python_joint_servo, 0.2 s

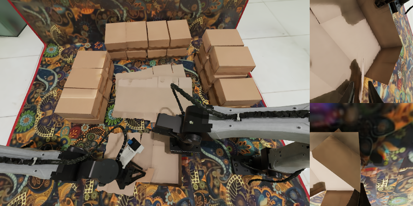R joints 76 103 69 -58 -10 80, 46 -94 59, -18 1 -98, -6 -100 0, 2. L joints -96 83 23 19 -2 -60, -29 56 51, -4 -76 -65, -55 -53 65, 23. Camera -33 1 617, 45 1 -89, 1 -100 -1
right.servo_j([1.331, 1.796, 1.204, -1.016, -0.173, 1.388])
right.gripper.move(0.002)
left.servo_j([-1.674, 1.440, 0.400, 0.331, -0.038, -1.054])
left.gripper.move(0.023)

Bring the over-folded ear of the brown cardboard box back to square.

right.gripper.move(0.000)
left.servo_j([-1.662, 1.438, 0.422, 0.326, -0.023, -1.039])
left.gripper.move(0.017)
